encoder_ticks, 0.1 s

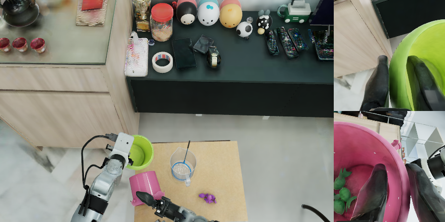R joints -47 -16 67 23 -64 3 -24, 272 125 300, 47 88 5, -19 5 98, 19. L joints -67 54 -41 18 -66 41 14, 442 177 347, 79 -10 -61, -32 -91 -27, 18. Camera 59 32 1295, 46 -1 -89, -5 -100 -2
1515,1864,2808,2307,1315,2082,1770,19,1290,2657,1579,2252,1292,2510,2203,18

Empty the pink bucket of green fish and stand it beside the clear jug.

1539,1896,2835,2362,1239,2153,1695,0,1279,2663,1590,2252,1287,2509,2202,0
